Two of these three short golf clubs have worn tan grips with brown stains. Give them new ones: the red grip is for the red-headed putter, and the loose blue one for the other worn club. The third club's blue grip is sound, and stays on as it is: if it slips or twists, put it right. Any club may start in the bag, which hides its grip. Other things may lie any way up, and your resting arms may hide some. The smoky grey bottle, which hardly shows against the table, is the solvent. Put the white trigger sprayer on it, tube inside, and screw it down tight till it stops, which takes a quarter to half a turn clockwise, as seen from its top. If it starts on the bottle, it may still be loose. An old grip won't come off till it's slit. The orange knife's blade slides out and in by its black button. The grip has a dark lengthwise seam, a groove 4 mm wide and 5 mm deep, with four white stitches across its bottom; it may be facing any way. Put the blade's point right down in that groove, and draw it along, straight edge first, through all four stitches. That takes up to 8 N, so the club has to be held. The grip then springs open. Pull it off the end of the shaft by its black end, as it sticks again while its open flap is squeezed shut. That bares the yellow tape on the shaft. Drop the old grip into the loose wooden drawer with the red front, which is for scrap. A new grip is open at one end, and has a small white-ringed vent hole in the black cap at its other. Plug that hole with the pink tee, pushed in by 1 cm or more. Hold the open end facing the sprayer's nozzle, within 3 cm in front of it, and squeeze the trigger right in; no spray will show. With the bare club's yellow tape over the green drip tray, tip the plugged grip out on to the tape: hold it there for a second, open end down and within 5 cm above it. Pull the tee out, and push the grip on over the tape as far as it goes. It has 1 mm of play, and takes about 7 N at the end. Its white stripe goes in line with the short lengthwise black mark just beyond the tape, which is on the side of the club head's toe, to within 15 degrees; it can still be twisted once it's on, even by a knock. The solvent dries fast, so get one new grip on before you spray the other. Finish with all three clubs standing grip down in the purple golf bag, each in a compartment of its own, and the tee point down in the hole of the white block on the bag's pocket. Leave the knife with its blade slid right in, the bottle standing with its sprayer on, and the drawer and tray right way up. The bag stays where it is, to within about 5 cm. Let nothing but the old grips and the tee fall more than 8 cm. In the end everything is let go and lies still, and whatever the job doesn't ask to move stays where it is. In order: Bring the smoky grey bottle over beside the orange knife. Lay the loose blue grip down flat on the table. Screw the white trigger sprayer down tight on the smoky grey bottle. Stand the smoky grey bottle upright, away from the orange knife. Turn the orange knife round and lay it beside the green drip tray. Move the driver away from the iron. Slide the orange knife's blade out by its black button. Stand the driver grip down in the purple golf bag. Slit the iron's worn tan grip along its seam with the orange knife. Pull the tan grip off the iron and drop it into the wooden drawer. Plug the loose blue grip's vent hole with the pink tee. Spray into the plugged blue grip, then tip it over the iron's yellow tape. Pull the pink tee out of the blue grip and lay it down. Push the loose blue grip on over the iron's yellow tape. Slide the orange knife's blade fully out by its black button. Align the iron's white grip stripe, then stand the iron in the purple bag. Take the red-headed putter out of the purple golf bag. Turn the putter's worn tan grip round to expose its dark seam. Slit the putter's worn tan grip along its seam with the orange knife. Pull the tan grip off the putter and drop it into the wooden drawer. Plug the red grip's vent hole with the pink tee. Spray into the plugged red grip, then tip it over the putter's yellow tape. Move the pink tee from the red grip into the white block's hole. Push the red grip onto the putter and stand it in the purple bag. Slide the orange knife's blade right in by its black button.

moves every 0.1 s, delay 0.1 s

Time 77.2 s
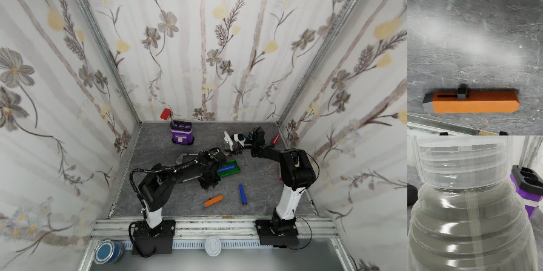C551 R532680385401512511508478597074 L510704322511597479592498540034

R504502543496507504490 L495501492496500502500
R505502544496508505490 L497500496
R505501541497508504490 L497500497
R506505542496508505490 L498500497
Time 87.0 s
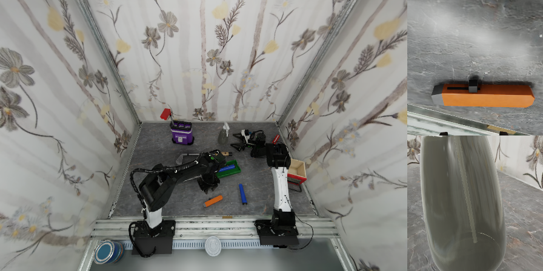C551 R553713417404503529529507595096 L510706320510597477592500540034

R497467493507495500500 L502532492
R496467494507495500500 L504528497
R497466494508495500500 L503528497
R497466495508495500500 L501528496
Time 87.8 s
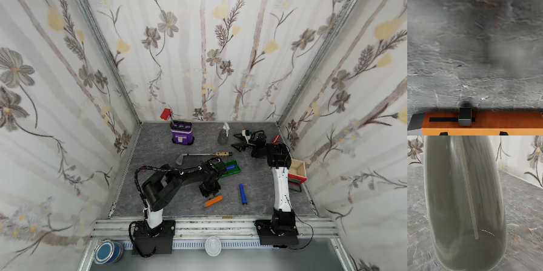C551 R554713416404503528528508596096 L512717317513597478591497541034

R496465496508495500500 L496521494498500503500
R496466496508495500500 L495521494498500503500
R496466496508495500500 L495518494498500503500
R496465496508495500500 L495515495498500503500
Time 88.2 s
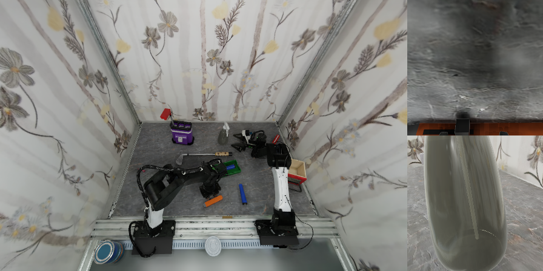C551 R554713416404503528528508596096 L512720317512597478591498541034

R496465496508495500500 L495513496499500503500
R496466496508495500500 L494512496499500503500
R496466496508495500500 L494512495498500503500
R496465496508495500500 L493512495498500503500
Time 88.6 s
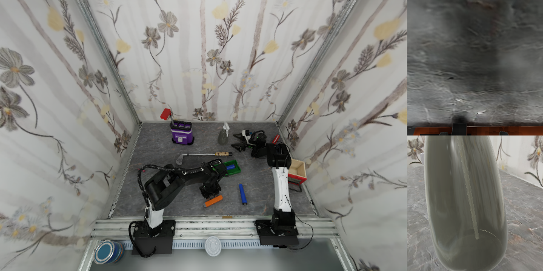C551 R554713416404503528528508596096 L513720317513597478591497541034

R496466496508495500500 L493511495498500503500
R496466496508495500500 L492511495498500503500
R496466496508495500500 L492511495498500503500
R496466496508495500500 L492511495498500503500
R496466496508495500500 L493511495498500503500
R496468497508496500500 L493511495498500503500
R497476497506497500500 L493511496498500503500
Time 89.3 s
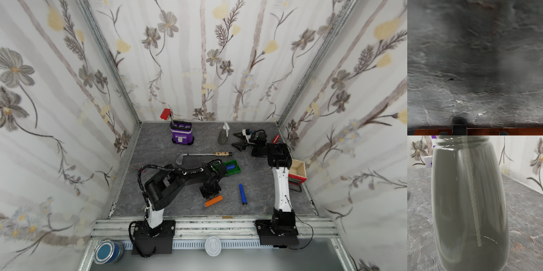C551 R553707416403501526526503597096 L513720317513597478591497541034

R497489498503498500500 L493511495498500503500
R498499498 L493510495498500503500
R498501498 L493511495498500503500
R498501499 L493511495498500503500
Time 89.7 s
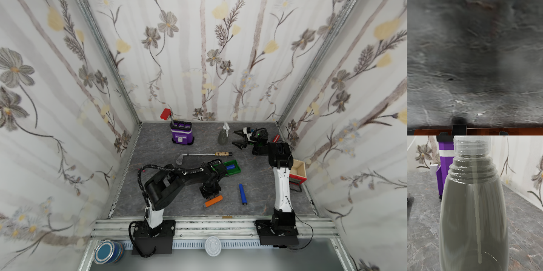C551 R553704415403501524524500597096 L513720317513597478591497541034

R498501499 L492511495498500503500
R498501499 L492510495498500504500
R498501499 L493510495498500504500
R498501499 L493510495498500503500
R498501499 L493510495498500503500
L492510496498500504500
L492510496498500504500
L493510496498500503500
L493510496498500503500
L493510496498500503500
L493510495498500503500
L493510495498498504500
L493508495498497503500
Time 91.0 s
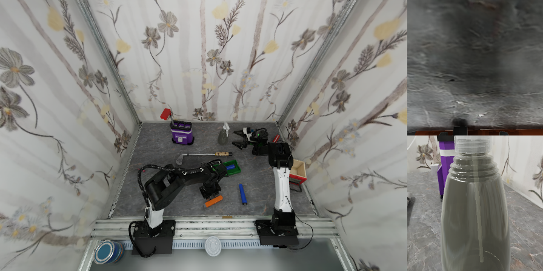C551 R553704415403501524524501597096 L512721316512597478591498541034

L494507495498498503500
L495507496499498503500
L496506496
L495506496
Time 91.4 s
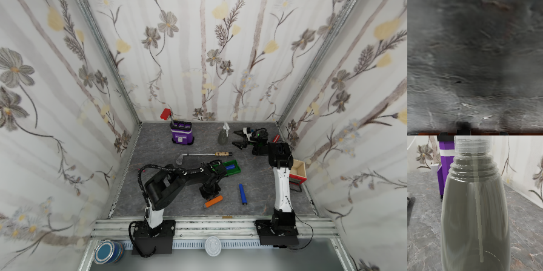C551 R553704415403501524524501597096 L512721316512597478590499543034

L495506497
L495506497
L495506497
L496506497
L496506497
L496506497
L496506497
L495506497
L496505498
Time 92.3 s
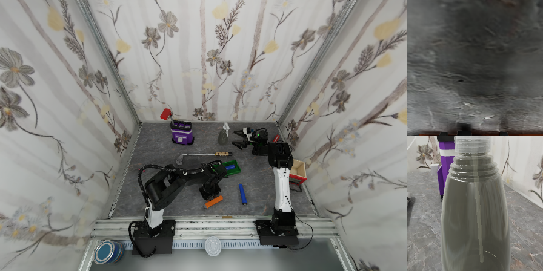C551 R553704415403501524524501597096 L512722315512597477590499543034

L497504499
L498503500
L498503500
L498503500
L498503499
L498502500
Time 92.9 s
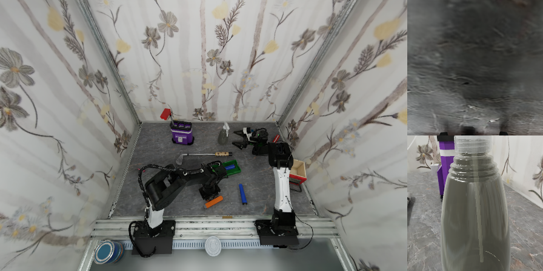C551 R553704415403501524524501597096 L511722315511597477590500543034

L499502500
hold
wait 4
L499500500500501500466
L499500500500501500466
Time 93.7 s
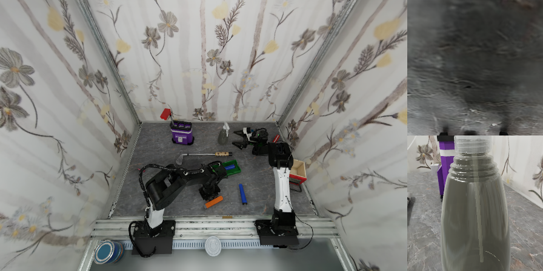C551 R553704415403501524524501597096 L511723315511597477590500543013

L499500500500500500487
L499500500500500500491
L499500500500500500491
L499500500500501500491
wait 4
L499485501502502499491
L500470502504504498491
L500468504509508496491
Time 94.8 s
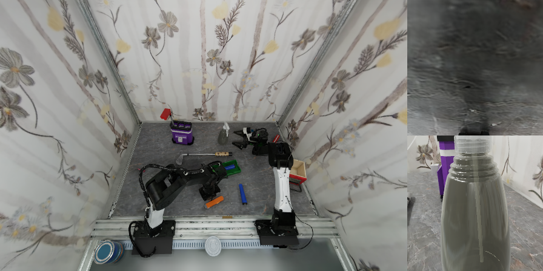C551 R553704415403501524524501597096 L510722315510597477590501543009

L503466507514512493491
L506473509518515491491
L505481510520517491491
L505487511522517491491
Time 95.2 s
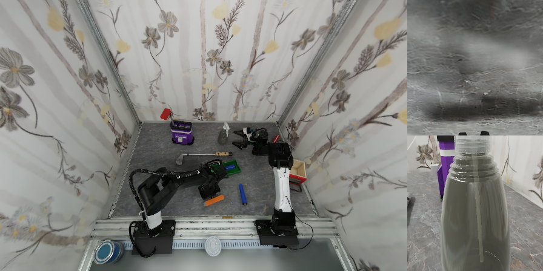C551 R553704415403501524524501597096 L510716316513598488595491531009

L508487514523517490491
L512483517525517488491
L514480519526517488491
L515478519527516488491
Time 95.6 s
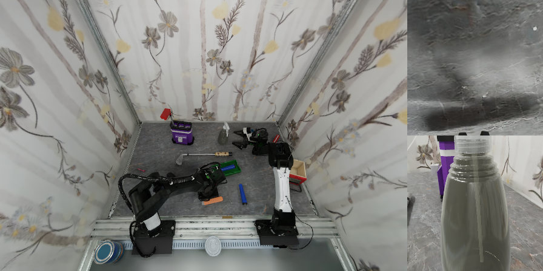C551 R553704415403501524524501597096 L509715317518598504598482512009

L515476519527516488491
L516475520528515488491
L516473521529515488491
L519472522530514489491
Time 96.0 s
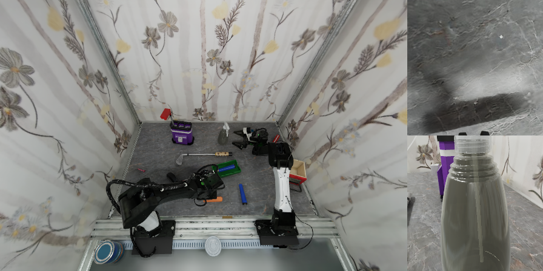C551 R553704415403501524524501597096 L510713320526594521597476492009

L521472522531514489491
L525471523532512489491
L526471524532511489491
L530470526533509488491
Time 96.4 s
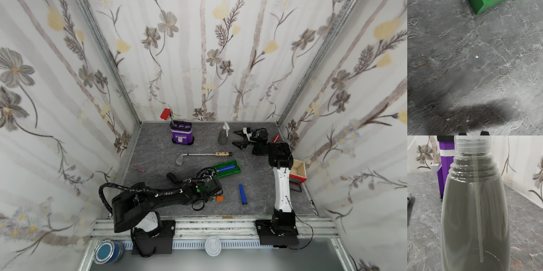C551 R553704415403501524524501597096 L512712323533586538593477473009

L532469526533508488491
L535471526533506488491
L538474525533504489491
L538480524533502490491
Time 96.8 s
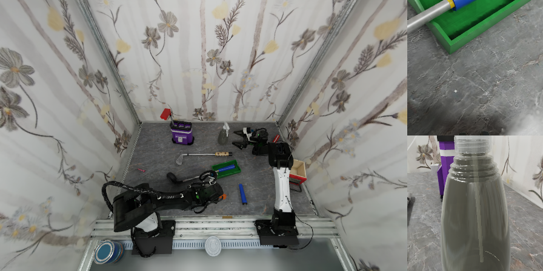C551 R553704415403501524524501597096 L519711328541573555589482458009

L538481522534501490491
L534479519534499489491
L531476516535497488491
L524474512534494487491
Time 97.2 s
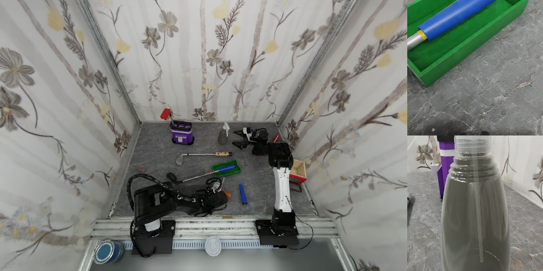C551 R553704415403501524524501597096 L526715330543556571587496451009

L519474508533492486491
L512479507525493486491
L506484507517494488491
L502488506511495491491
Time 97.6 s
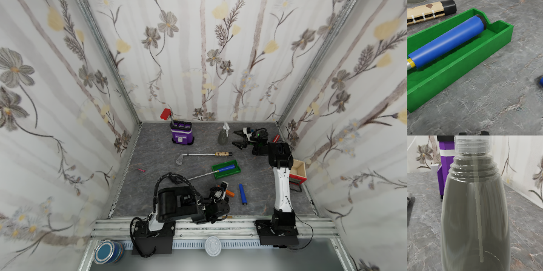C551 R553704415403501524524501597096 L531715331544534583588502453009

L502491505508496493491
L502492503506497494491
L502494502504498496491
L502497502503499497491
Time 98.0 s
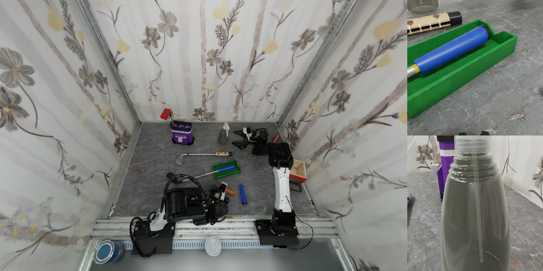C551 R553704415403501524524501597096 L530716332542529586590501456009

L502500502502499497491
L502503501502500497491
L502502501
L502502500
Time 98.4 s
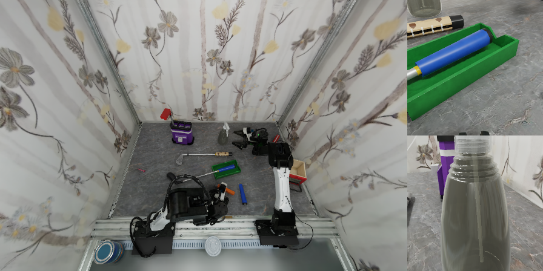C551 R553704415403501524524501597096 L530716333542526587590500457009

L502503499
L502502499
L502502499
L502503499
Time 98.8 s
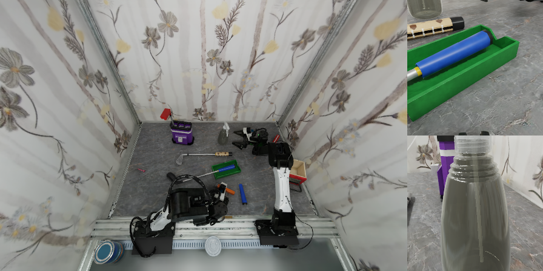C551 R553704415403501524524501597096 L530716333542526587590500457009

L502503499
L502502499
L502502499
L502503499
L502503499
L502503499
L502503499
L502503499499501500525
L502503498499501500525
L502502498499501500520
L502501499
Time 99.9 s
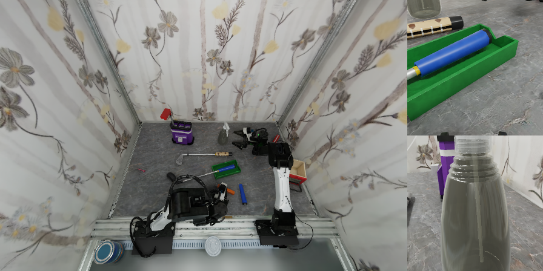C551 R553704415403501524524501597096 L531716333542526587590500456033

L495493488
L488486477498499500500
L485482474
L485478498496493497500
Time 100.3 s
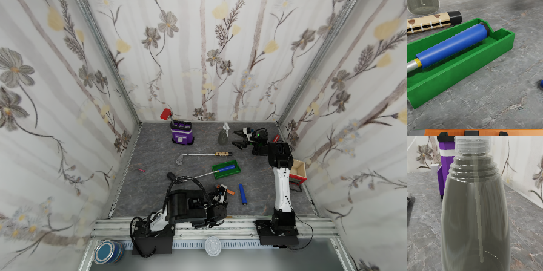C551 R553704415403501524524501597096 L528716326544529585588503453034

L484476525494487495500
L485481530494487495500
L487481535493487494500
L490483534492488494500
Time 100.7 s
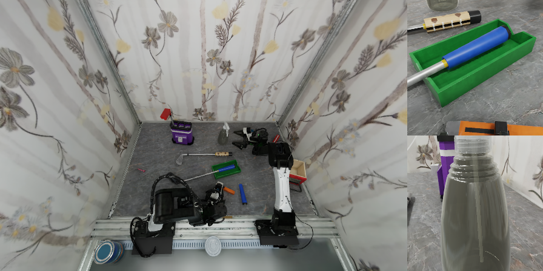C551 R553704415403501524524501597096 L523713333534534588593500464034

L489481540490487493500
L493481530493491493500
L490482527493491493500
L486483527492491493500
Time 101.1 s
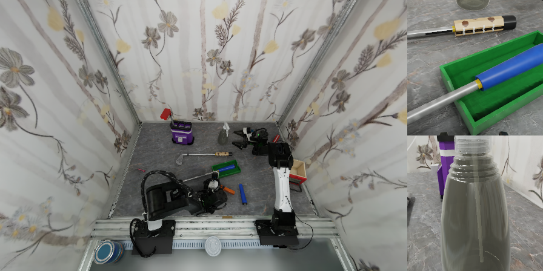C551 R553704415403501524524501597097 L518711343523541588597497476034

L484478533492489491500
L478473537492486490500
L477473533492487490500
L476475529492488490500
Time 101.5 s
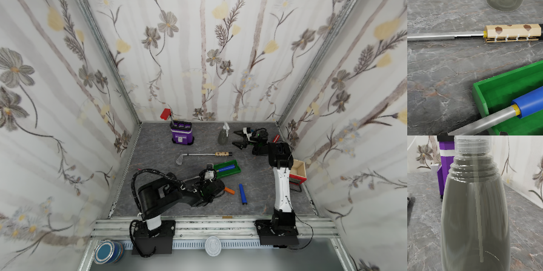C551 R553704415403501524524501597097 L510709353513549586599491490034

L473476526492487490500
L471475525492487490500
L472474523493487490500
L469472520493487490500
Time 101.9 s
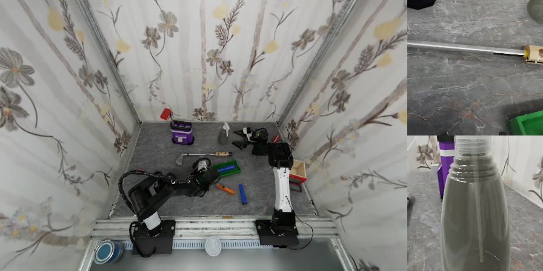C551 R553704415403501524524501597097 L499706361503558582599486506034

L467472518493486490500
L469472515494487490500
L467471512494486489500
L465472509494486489500
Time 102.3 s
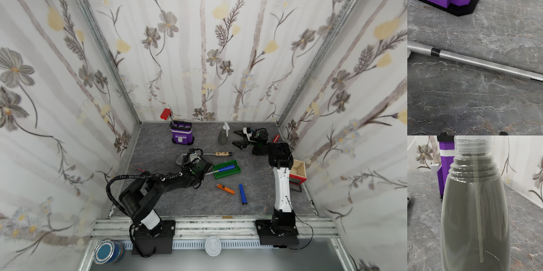C551 R553704415403501524524501597097 L488702366495565576596482522034

L467472508495487490500
R495494490498504495460 L465471505496486490500
R491487480497507491460 L464470503496485489500
R490483478497507489460 L468471501497486490500
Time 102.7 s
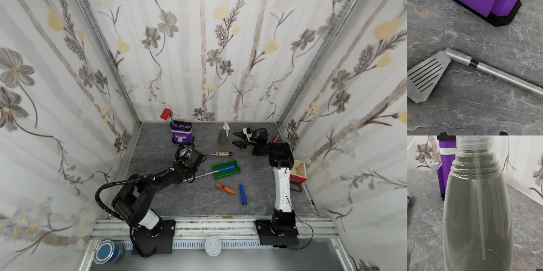C551 R553704412404504527527505596058 L476699367488572568590479538034

R489485474500505486479 L469470499497486490500
R491502467497504484488 L470471496497487490500
R493518459493503483500 L468472495497486490500
R492522456492500482500 L465474493496485490500
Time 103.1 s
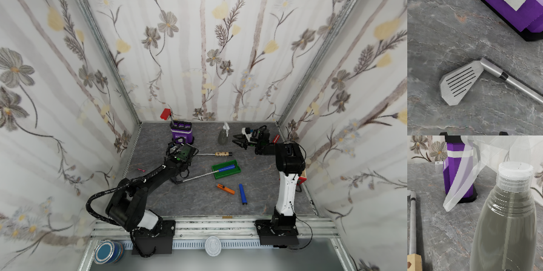C551 R550696402407517532532499595038 L465695366483578560582477553034

R491521455493498482500 L465476491495485490500
R492518461495497485500 L471479491495487492500
R487517461495494484500 L470483488494487492500
R481517462494491483500 L468485486492486491500
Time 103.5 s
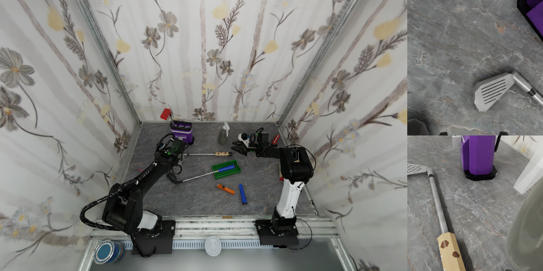C551 R547699391410532529530497595038 L454693363480585550571478567034

R483515469494492486500 L474486489495489492500
R478511470495490485500 L475487488494488492500
R475508473496488484500 L476490486492488492500
R479503479497490487500 L480488490494490493500
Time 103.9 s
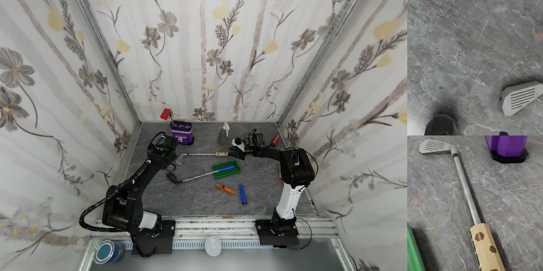C551 R539702382413546519520497598038 L445693359480591537560482578034

R474499476498487487500 L478491487492488492500
R474499473497486485500 L478495483489488491500
R481499479497489488500 L482494487492489493500
R479498474497487487500 L482493484491488492500
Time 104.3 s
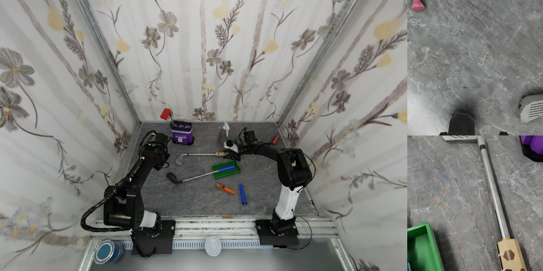C551 R529700377418557508505494600038 L437693355482595524548487587034

R481500468496486486500 L483492480491487491500
R487500475496489488500 L486491485493490492500
R487498472497488489500 L486491484493489492500
R491499471496488489500 L490491484494490492500
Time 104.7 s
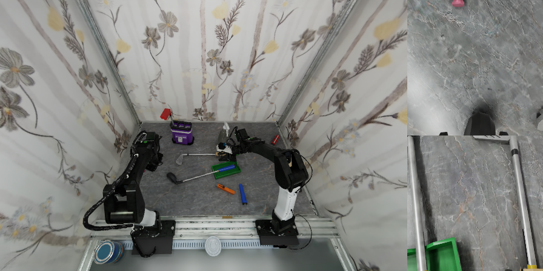C551 R523700370425566498493495600038 L433693350488598513538493592034

R491498472497488489500 L489491484494489492500
R493497478497490492500 L492490488496491494500
R495498479497492493500 L495490490497493495500
R498499481497493493500 L496490492498494495500
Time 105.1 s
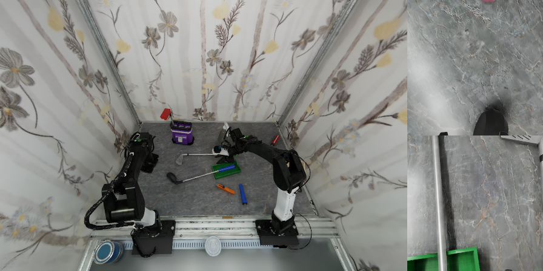C551 R520698364431572491483495598038 L430693346494600505529497596034

R499499484497494494500 L496490493498494496500
R497496485498494495500 L496490494499494497500
R498496486497494496500 L497490495499495497500
R498497487497495497500 L496490495499495498500
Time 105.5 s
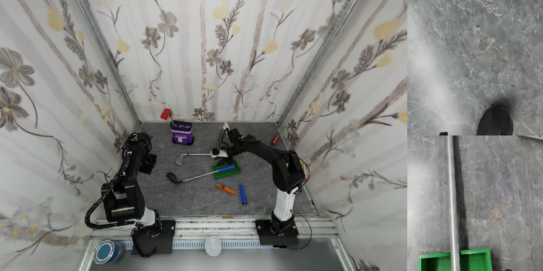C551 R520698361435575488478497597038 L429693344497600502525499597034

R497496487497495497500 L495490496499495498500
R498498487497495497500 L496490496500495498500
R497497488498495497500 L496490496500495498500
R498498489498496497500 L497490496500496498500
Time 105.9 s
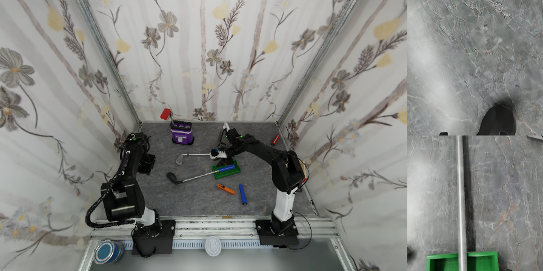C551 R519697359437576485474497597038 L428692343499600499522501598034

R499498491497497498500 L497490497500496499500
R499498492497497498500 L498491498501497499500
R499497494498498499500 L498491498501497500500
R499498494498498499500 L498491499
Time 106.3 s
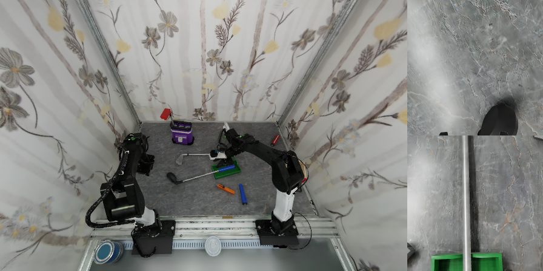C551 R518697358439577485473497596038 L428692342501600498521501598034

R499499493497498499500 L498491499
R499499493497498499500 L498491499
R499499493497498499500 L498491500
R499499494497498499500 L498491500
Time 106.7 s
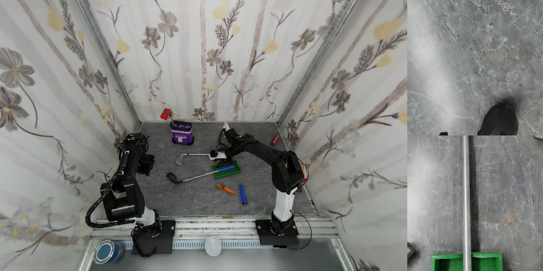C551 R519697358439578484473498596038 L428692342501600498520502598034

R499499494497498500500 L498491500
R499499495 L498491500
R499499495497498500500 L498491500
R499499495497499500500 L498492500
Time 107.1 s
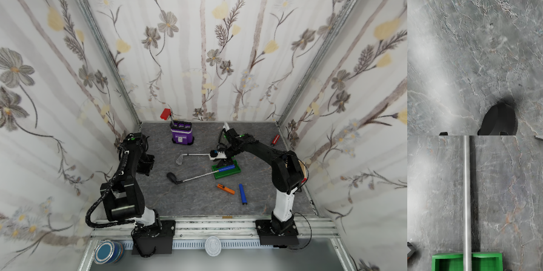C551 R519697358439578484472498596038 L428691342501600499520501598034

R499499494497499500500 L498494499
R499500494497499500500 L499496498
R499499494497499500500 L499497499
R499500494497499500500 L500497499
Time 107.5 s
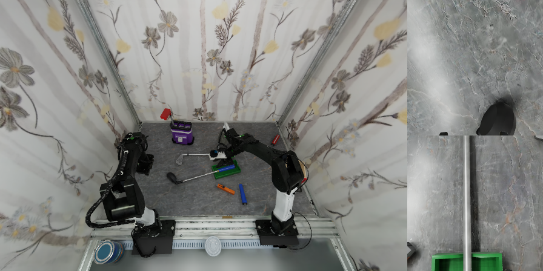C551 R519697358439578484472498596038 L427691342501600498519501598034

R499499495497499500500 L500497500
R499499495497499500500 L500497500
R499499494497499500500 L500497500
R499499494497499500500 L500497500
R499499494497499500500 L499497500
R499500494497499500500 L500497500
R499500494497499500500 L500497500
R499500495497499500500 L500497500
R490511492497499500500 L500497500
R481522489497500500500 L500497500
R479527488496500499500 L500497500
R476535488496501499500 L500497500
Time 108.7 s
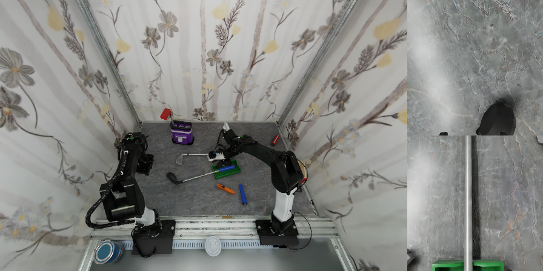C551 R514699355439577483470497595038 L427690342501600499518501598034

R476539493496502499500
R481539495496503498500
R482538495496503498500
R484533496496503498500
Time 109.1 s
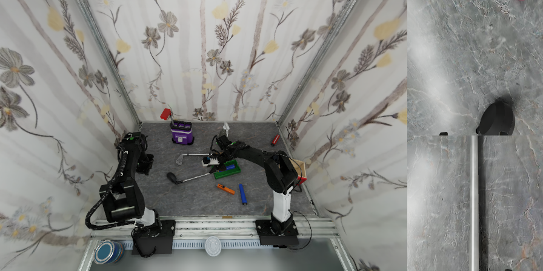C551 R508707353439577483470497595038 L427690342500600499518501598034

R484531496496502498500
R487530495496502498500
R491526495496502498500
R494523496496502498500
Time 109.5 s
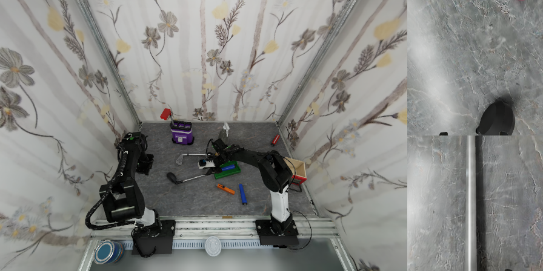C551 R503712352438577484471497596038 L427690342500600499518500598034

R495522496496502498500
R495524495496501498500
R496524493496501497500
R496525493495501497500
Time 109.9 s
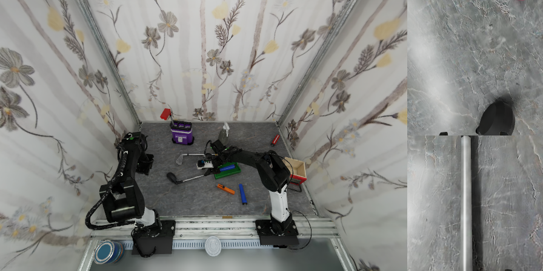C551 R501714352438577485472496596038 L427690342500600499518500598034

R496524493495501497500
R498522494495501497500
R500519494496501497500
R501517495496501497500
